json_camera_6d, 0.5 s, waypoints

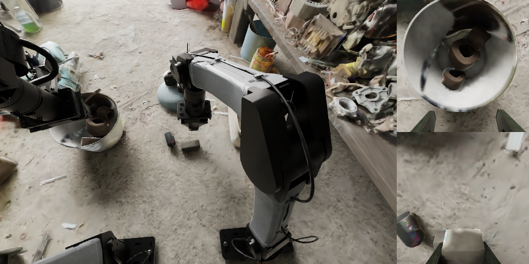R -17 -28 564, -5 48 87, 100 -3 7, 35. L -325 -38 417, -17 14 98, 94 -28 20, 66. Camera 557, 4 -49 -87
{"right": {"position": [-0.017, -0.028, 0.564], "rotation": [-0.055, -0.876, 0.479, 0.997, -0.026, 0.068], "gripper": 0.035}, "left": {"position": [-0.325, -0.038, 0.417], "rotation": [-0.307, -0.948, 0.086, 0.936, -0.285, 0.205], "gripper": 0.066}}

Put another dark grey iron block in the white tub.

{"right": {"position": [0.123, -0.068, 0.481], "rotation": [-0.051, -0.869, 0.493, 0.998, -0.024, 0.059], "gripper": 0.000}, "left": {"position": [-0.325, -0.038, 0.417], "rotation": [-0.308, -0.947, 0.085, 0.936, -0.286, 0.206], "gripper": 0.066}}
